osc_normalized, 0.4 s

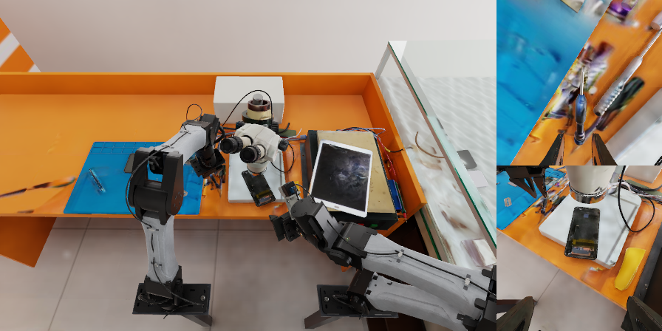R 212 -59 133, 67 39 -63, 50 -86 1, 89. L 391 178 43, 5 -3 -100, 52 -85 6, 27. Camera -121 39 841, 57 1 -82, 1 -100 -1

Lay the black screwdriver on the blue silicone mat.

[0.000, 0.000, 0.000, 0.000, 0.000, 0.000, -0.93, -0.010, -0.025, -0.106, 0.005, -0.003, 0.006, 0.42]
